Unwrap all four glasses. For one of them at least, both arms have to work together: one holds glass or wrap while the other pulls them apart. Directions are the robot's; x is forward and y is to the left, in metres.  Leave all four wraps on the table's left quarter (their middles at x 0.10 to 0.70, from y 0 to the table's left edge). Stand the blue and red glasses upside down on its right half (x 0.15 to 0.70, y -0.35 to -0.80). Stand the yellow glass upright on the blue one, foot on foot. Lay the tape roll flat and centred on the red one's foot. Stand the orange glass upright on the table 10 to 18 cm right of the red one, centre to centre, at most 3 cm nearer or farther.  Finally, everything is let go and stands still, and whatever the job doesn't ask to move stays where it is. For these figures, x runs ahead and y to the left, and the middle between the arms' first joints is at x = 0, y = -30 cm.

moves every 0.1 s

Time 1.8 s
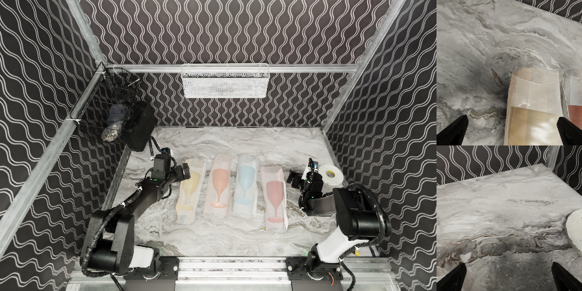C551 R601713381516544588597510477096 L455701377516568571596473504095

R499495488498498503460 L510495490500500497460
R498489477496496507460 L520490480500501494460
R496483468495495510465 L529486471500501492466
R496485476496495509485 L523487475500500493486
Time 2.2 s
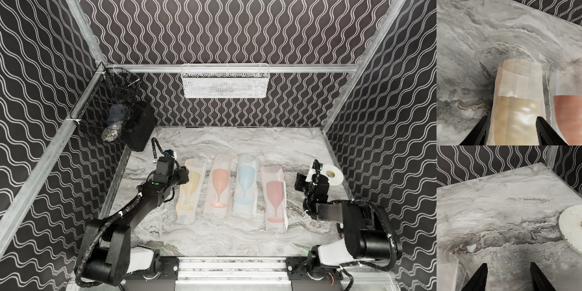C551 R601708375512545588597514479046 L463698372522566571595468501047

R493493473492494510492 L520489475499499493493
R491502467488493512500 L519492473497497492500
R491499461488493513500 L524491468497498492500
R491499469491494511500 L518492475498498493500
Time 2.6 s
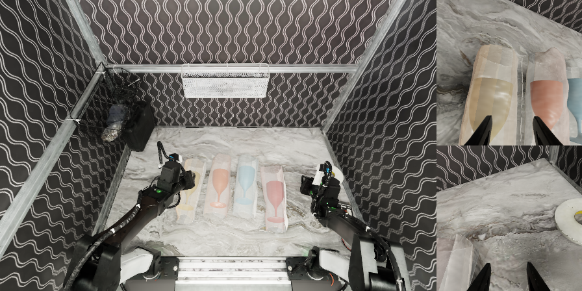C551 R601702367504549587596522483041 L472693364529564571592460498043

R489501468489493512500 L517493476498497493500
R488504465487492513500 L518495474497496493500
R489496461488491514500 L524493469497497492500
R489491471492492511500 L517493477498496494500
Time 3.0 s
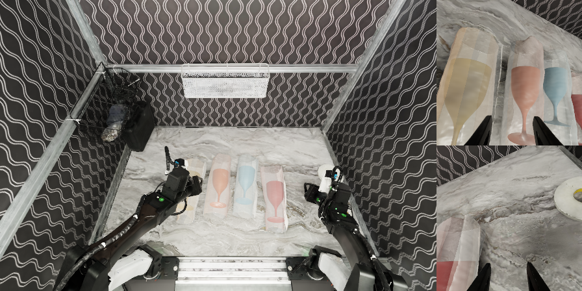C551 R601701356496557582594531483041 L481690355536562569588453496043

R487488472492491511500 L516496479498495493500
R487488469492490511500 L518501478498495493500
R487484464492489512500 L525501473498496491500
R488484472494490510500 L518499481499496492500
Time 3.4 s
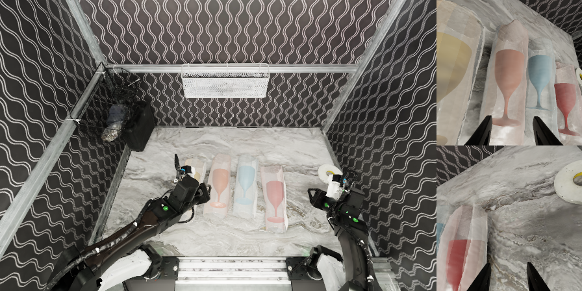C551 R601697347488561578591539484041 L490690347542561567584446496043

R484485471494489511500 L518498485500494491500
R483485468493488512500 L521499485501494490500
R484482462493488513500 L529499480501496489500
R483483470496489511500 L522498487502495490500
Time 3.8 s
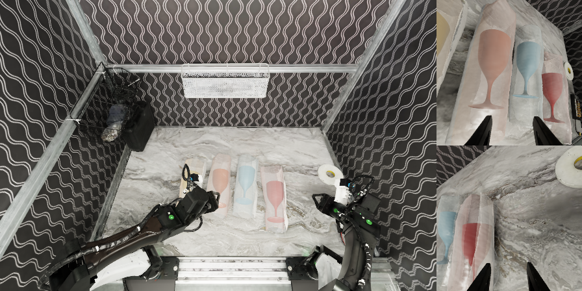C551 R601693339479564574587546485041 L499691339548559565580440496043

R479483469496488512500 L522497490502494489500
R478484466495487514500 L525498488502494488500
R481479463495488515500 L531498482501495487500
R481481471497488512500 L523497488501495489500
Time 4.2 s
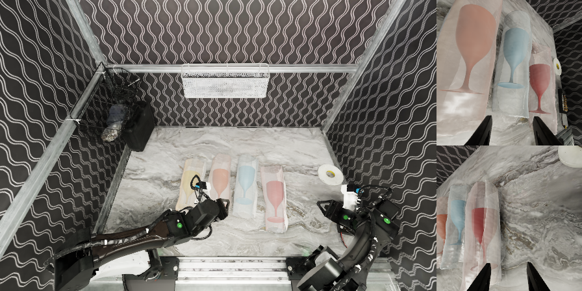C551 R601690329469567568583554484041 L508692332553555564574433496043

R477485481500488509500 L523496490502494489500
R477488490503490506500 L526496488502494488500
R484488496504494504500 L532498482502496487500
R489488499504496503500 L524496488502496488500
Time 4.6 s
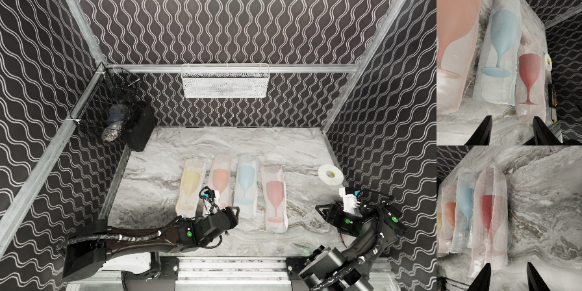C551 R597689326461567563581557490041 L518693325558551564568427496043

R492489500504498503500 L524493490502495487500
R493489501504498503500 L527492488502495486500
R494489502503499503500 L534495482501496486500
R494489502503499503500 L527492487501496487500
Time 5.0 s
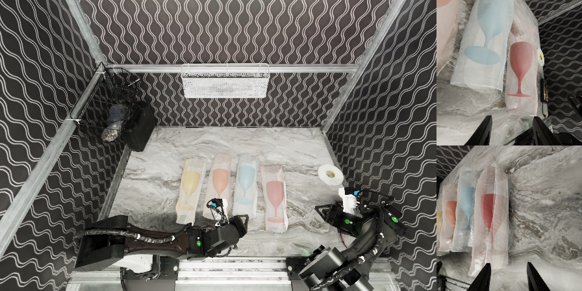C551 R597689325461567563582557491041 L526696318562547563563422496043

R494489501503499503500 L530488491501495485500
R495489501503500503500 L535485491502495483500
R495489502503500502500 L542489486501497482500
R494489502504499502500 L532489489501497485500
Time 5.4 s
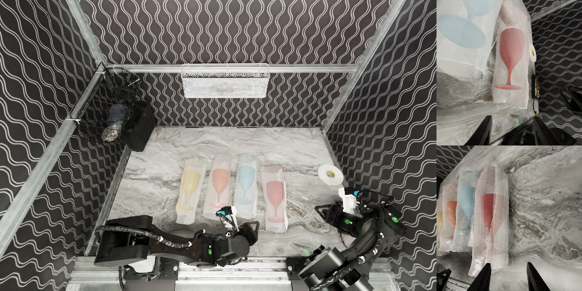C551 R597689325461567563582557491041 L536698313566541563555416496043

R495489502503499503500 L532490491501497484500
R495490502503499503500 L536490492501496482500
R495489502503499503500 L541495489501497482500
R495489502504499502500 L533495491500498485500
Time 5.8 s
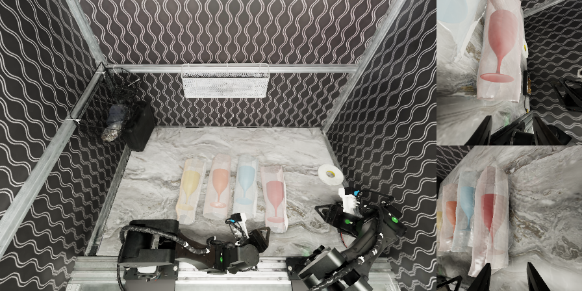C551 R597689325461567563582557491041 L547701309570534563546411496043

R495489502504500502500 L529491493500498485500
R495489502504499502500 L526488495500497485500
R495489502503499502500 L525491494501497487500
R495490502503499503500 L520495494501498490500
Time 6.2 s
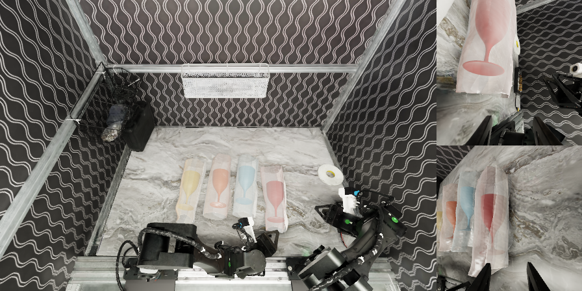C551 R597689325461567563582557491041 L554701307573526563537407496043

R495489502503500502500 L516494496500498491500
R495489502503500502500 L513494498500498492500
R495489502503500502500 L512494498500498493500
R495490502503499503500 L511496497500498494500
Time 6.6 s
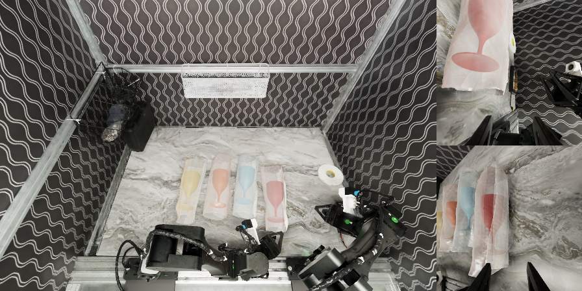C551 R597689325461567564582557490041 L558701306574523563532405497043

R495490502503499503500 L511497496500498495500
R495491501503499503500 L511498497500498495500
R495492501503499502500 L508498498501498496500
R495493501503499502500 L505498499501498497500
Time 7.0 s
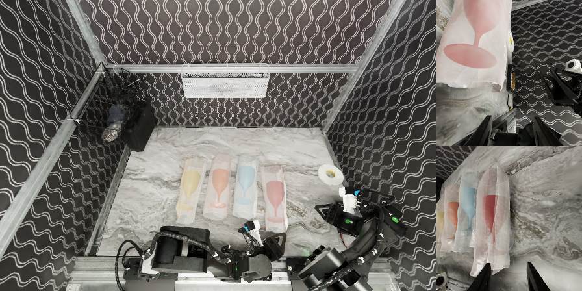C551 R597688326460566564581558491041 L560702305575521563529404497043

R496493501502499502500 L503497500501499497500
R496493501502499502500 L503496500
R496493501502499502500 L503497500
R496493501502499502500 L502499500
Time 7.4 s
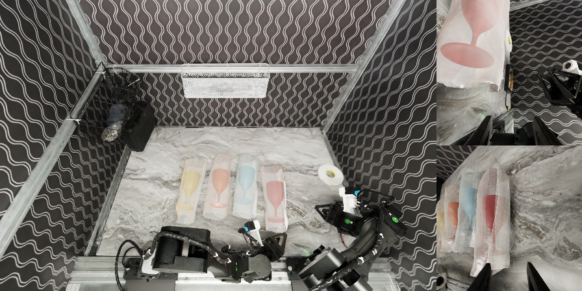C551 R597688326460566564581558491041 L561701305575519563527404497043

R496493501
R496493501503499501500
R496493501503499501500
R496493501503499501500
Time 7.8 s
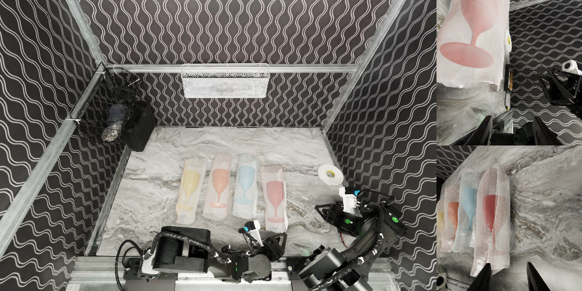C551 R597688326460566564581558491041 L561701305575519563527404497043

R496493501502499502500
R496493501502499502500
R496493501502499502500 L501497500
R496493501 L501498499
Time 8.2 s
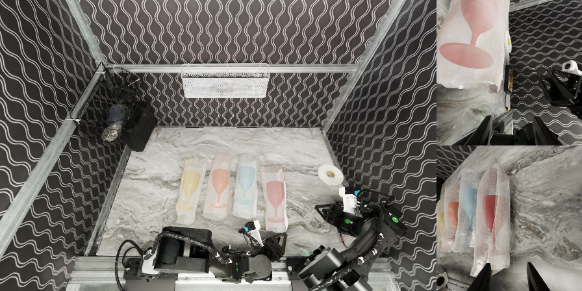C551 R597688326460566564581558491041 L561701305575518564527404496043

R496493501
R496494501
R497496500
R498498500
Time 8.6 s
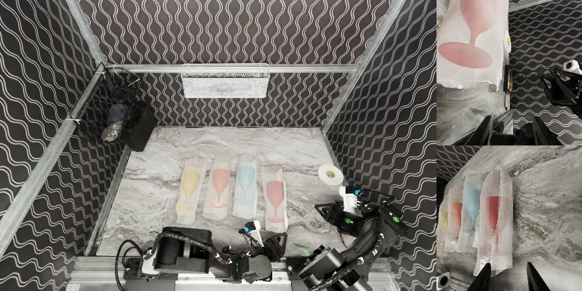C551 R596687326459564565580559492041 L561701305575518564527404496043

hold
hold
hold
L505509506500499500500
L510518512
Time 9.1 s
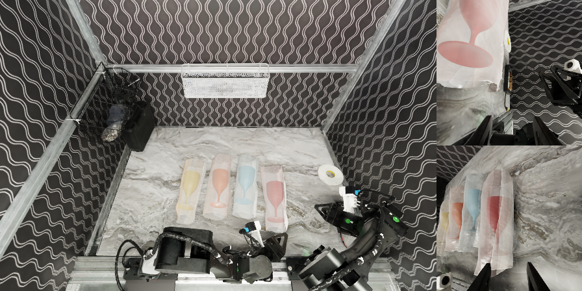C551 R596687326459564565580559493041 L562702304575518564527404496043

L508517512
L506514517499499500500
L506506520
L507502517
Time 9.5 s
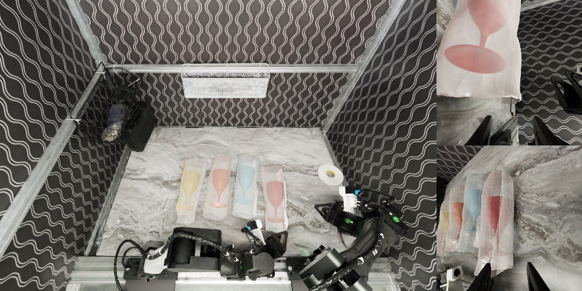C551 R596686326459564565580559493041 L564707309573519566528404497043

L506502516
L504501514
L504500514
L503500512
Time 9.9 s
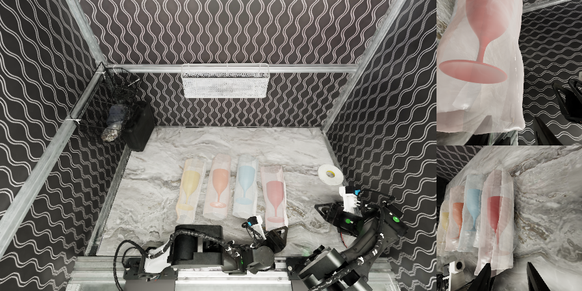C551 R596686326459564565580559493041 L565708313573518566527404497043

L502501510
L502501509
L503501511
L503500512
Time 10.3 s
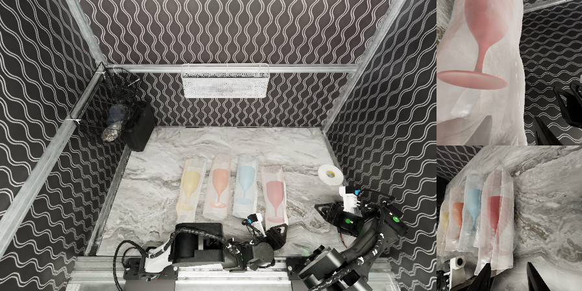C551 R596686326459564565580559493041 L565708315573519566527404497043

L503500511
L502500508
L501501505
L501501503
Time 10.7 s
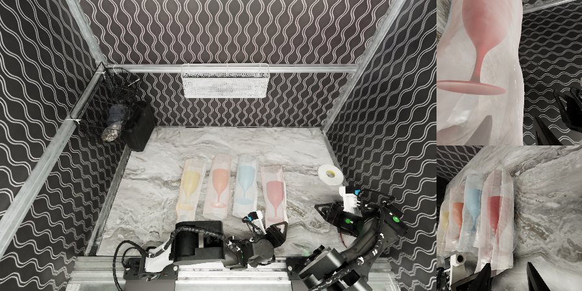C551 R596686326459564565580559493041 L566708317573518566527404497043

L501502503
L500501503
L500501504
L500501504
L500501504
L500501504
L500501504
L500501504
L500501503
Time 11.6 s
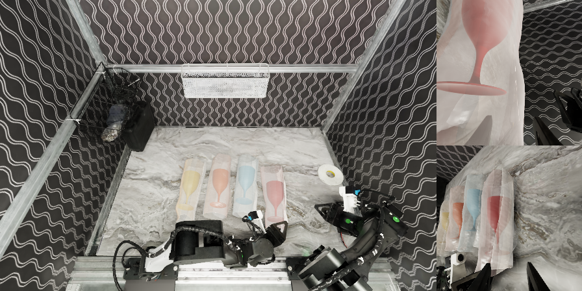C551 R596686326459564565580559493041 L566708317574519565527404497043

hold
hold
hold
hold
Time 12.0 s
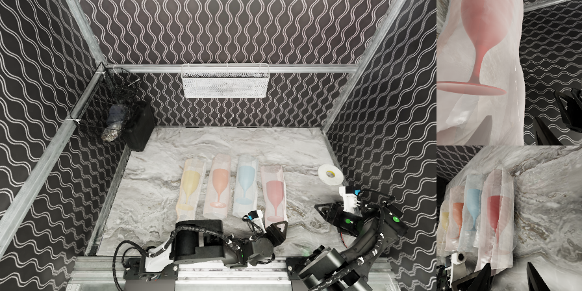C551 R596686326459564565580559493041 L566708318574519564527404497043

L499500500500499501460
L499501500500499501460
L499501501500499501480
L498503500
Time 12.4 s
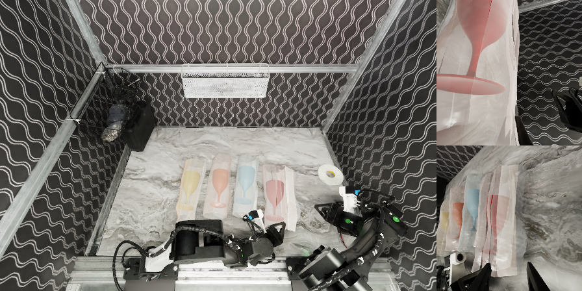C551 R596686326459564565580559493041 L566707318574518565526404496004

L498504500
L498504500
L498504500
L498504500
